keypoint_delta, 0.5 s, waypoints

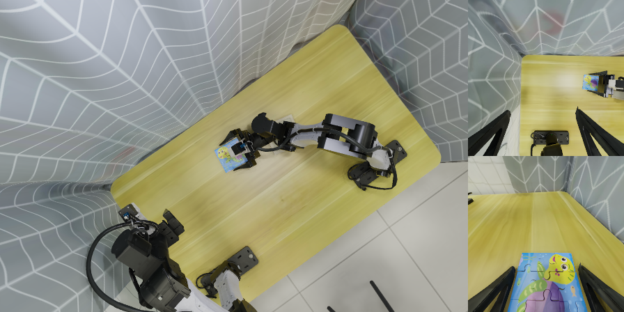R -22 1225 55, -82 37 -44, -47 1 88, 91. L -216 933 -133, -27 88 39, 81 -1 58, 92. Camera 1237, -1 100 5, 100 1 0

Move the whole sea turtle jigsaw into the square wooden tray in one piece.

R500500500498500505504500495 L500500500500500500500500500
